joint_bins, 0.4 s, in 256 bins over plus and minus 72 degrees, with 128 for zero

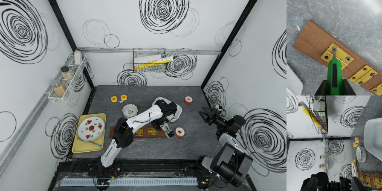R joints -40 70 29 43 -83 92, 298 -327 251, 71 71 0, -1 1 -100, 49. L joints -57 126 123 -88 0 84, 228 -45 138, 0 1 -100, -64 77 1, 21. Camera -122 74 900, 64 -2 -77, 0 -100 2

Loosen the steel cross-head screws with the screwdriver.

128 128 128 128 128 128 139 129 126 125 130 128 124 0
